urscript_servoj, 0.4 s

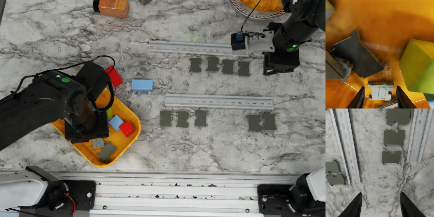R joints 10 102 81 -67 -7 -76, 325 -227 99, 1 11 -99, 100 -7 1, 54. L joints -27 82 41 -56 4 -39, 151 212 18, -14 -1 -99, 21 -98 -2, 45. Camera 7 -6 712, 30 6 -95, 2 -100 -5
servoj([0.1673, 1.7746, 1.4148, -1.1707, -0.1209, -1.3237]) # right
rq_move(105) # right
servoj([-0.4735, 1.4312, 0.7077, -0.9709, 0.0775, -0.6877]) # left
rq_move(129) # left

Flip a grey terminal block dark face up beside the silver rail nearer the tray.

rq_move(101) # right
servoj([-0.4736, 1.4325, 0.7060, -0.9646, 0.0775, -0.6877]) # left
rq_move(137) # left
